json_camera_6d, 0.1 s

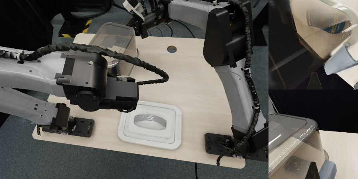R -45 -232 568, -92 38 10, -25 -76 59, 0. L -124 -43 462, -18 -33 93, -6 94 33, 0. Camera 556, -6 -45 -89
{"right": {"position": [-0.045, -0.232, 0.568], "rotation": [-0.301, -0.521, -0.799, -0.254, -0.764, 0.594], "gripper": 0.000}, "left": {"position": [-0.124, -0.043, 0.462], "rotation": [0.982, -0.002, 0.189, -0.061, 0.943, 0.327], "gripper": 0.000}}

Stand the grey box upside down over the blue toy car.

{"right": {"position": [-0.058, -0.214, 0.546], "rotation": [-0.264, -0.549, -0.793, -0.340, -0.716, 0.609], "gripper": 0.000}, "left": {"position": [-0.113, -0.070, 0.452], "rotation": [0.992, -0.077, 0.105, 0.019, 0.883, 0.469], "gripper": 0.000}}
